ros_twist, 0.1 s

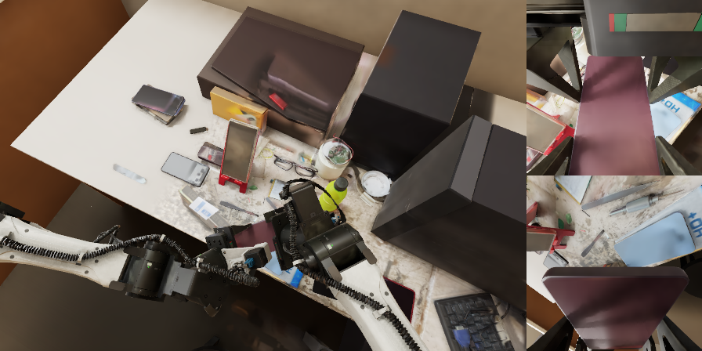R 207 -4 174, 6 44 -89, -67 -64 -37, 74. L 168 35 175, 73 -42 -54, -66 -65 -39, 74. Camera 84 -32 794, 36 17 -92, 42 -91 0

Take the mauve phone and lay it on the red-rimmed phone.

right_twist: {linear: {x: -0.007, y: -0.001, z: -0.008}, angular: {x: 0.00, y: 0.00, z: 0.00}}
right_gripper: {position: 0.033}
left_twist: {linear: {x: 0.000, y: 0.000, z: 0.000}, angular: {x: 0.00, y: 0.00, z: 0.00}}
left_gripper: {position: 0.094}
